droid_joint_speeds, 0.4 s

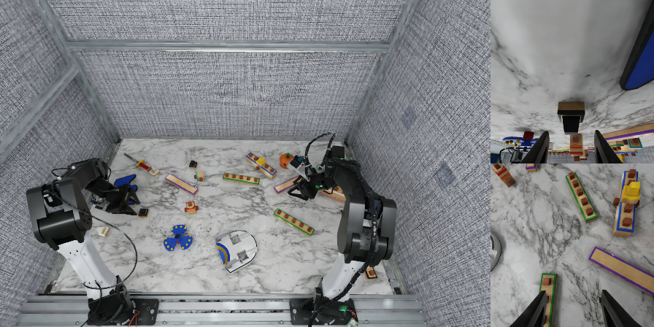R joints -9 101 75 -49 -43 -60, 380 -245 123, 27 65 -71, 86 -50 -13, 53. L joints 21 114 81 -66 25 -67, 335 353 47, 0 -44 -90, 100 0 1, 44. Camera -128 -60 869, 64 -1 -77, 0 -100 1

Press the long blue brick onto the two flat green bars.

[0.26, 0.40, 0.63, -0.17, 0.34, 0.31, 0.43, 0.01, 0.00, 0.00, -0.01, 0.01, 0.03, 0.53]
